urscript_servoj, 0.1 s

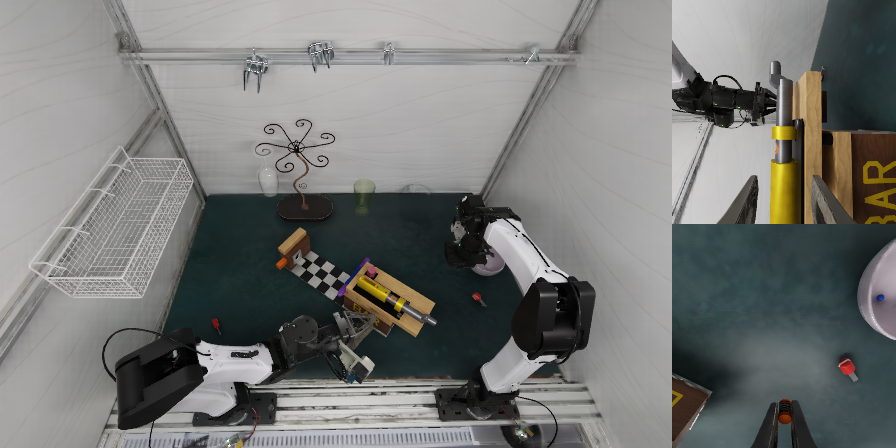R joints 2 96 83 -69 2 6, 335 -305 144, 13 -2 -99, -8 -100 1, 9. L joints -62 73 16 53 6 86, 149 -30 174, 36 -93 -9, -10 6 -99, 37. Camera -135 66 887, 64 -2 -76, -2 -100 1
servoj([0.0400, 1.6734, 1.4425, -1.2034, 0.0286, 0.0987]) # right
rq_move(231) # right
servoj([-1.0902, 1.2777, 0.2778, 0.9182, 0.1022, 1.5010]) # left
rq_move(156) # left

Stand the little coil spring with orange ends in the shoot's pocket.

servoj([0.2227, 1.5467, 1.3988, -1.2852, 0.0158, -0.0050]) # right
rq_move(242) # right
rq_move(155) # left
